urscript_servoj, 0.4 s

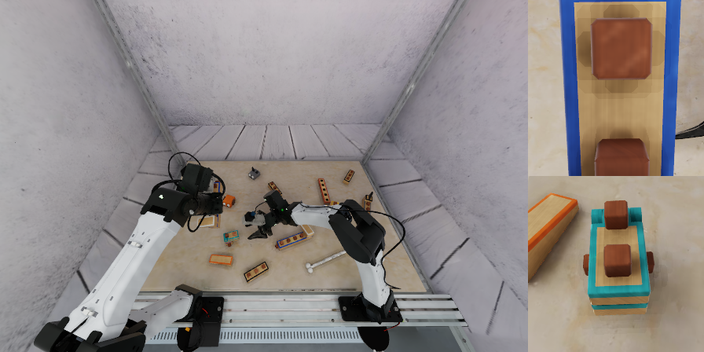R joints 45 122 75 -5 -48 -42, 264 125 64, -22 82 -54, 97 25 -2, 57. L joints -16 68 75 -65 -4 -18, 280 234 259, 52 -8 -85, 2 -99 10, 31. Camera -43 62 784, 65 0 -76, 0 -100 0
servoj([0.7804, 2.1353, 1.3160, -0.0803, -0.8333, -0.7399]) # right
rq_move(97) # right
servoj([-0.2868, 1.1937, 1.3144, -1.1330, -0.0702, -0.3133]) # left
rq_move(168) # left

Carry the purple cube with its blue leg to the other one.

servoj([0.7850, 2.1403, 1.3279, -0.0357, -0.8573, -0.7239]) # right
rq_move(95) # right
rq_move(255) # left
